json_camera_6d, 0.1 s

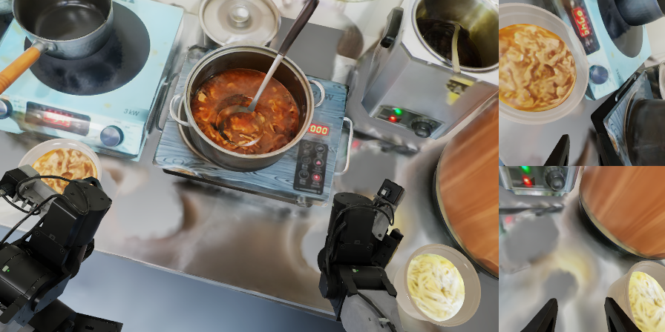R 240 109 813, 60 -19 78, 75 48 -46, 48. L -267 39 744, -11 -45 89, 59 -74 -31, 28. Camera 872, 13 -39 -91
{"right": {"position": [0.240, 0.109, 0.813], "rotation": [0.289, -0.855, -0.430, 0.749, 0.482, -0.455], "gripper": 0.048}, "left": {"position": [-0.267, 0.039, 0.744], "rotation": [-0.798, -0.492, -0.347, 0.593, -0.745, -0.307], "gripper": 0.028}}

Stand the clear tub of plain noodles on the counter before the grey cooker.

{"right": {"position": [0.255, 0.167, 0.789], "rotation": [0.082, -0.994, -0.068, 0.863, 0.105, -0.495], "gripper": 0.039}, "left": {"position": [-0.308, 0.071, 0.737], "rotation": [-0.915, -0.317, -0.249, 0.363, -0.917, -0.165], "gripper": 0.034}}
